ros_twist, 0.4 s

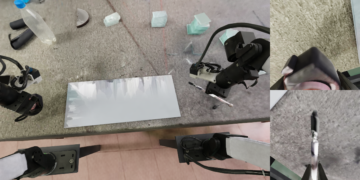R 216 -330 65, 1 0 -100, 80 -60 1, 10. L 203 361 67, -4 -2 -100, -41 -91 3, 72. Camera 57 -6 541, 36 -5 -93, -8 -100 3

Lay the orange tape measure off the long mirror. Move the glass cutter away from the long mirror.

right_twist: {linear: {x: -0.011, y: -0.112, z: -0.002}, angular: {x: 0.00, y: 0.01, z: 0.00}}
right_gripper: {position: 0.001}
left_twist: {linear: {x: -0.006, y: 0.053, z: -0.035}, angular: {x: -0.02, y: 0.01, z: 0.01}}
left_gripper: {position: 0.051}
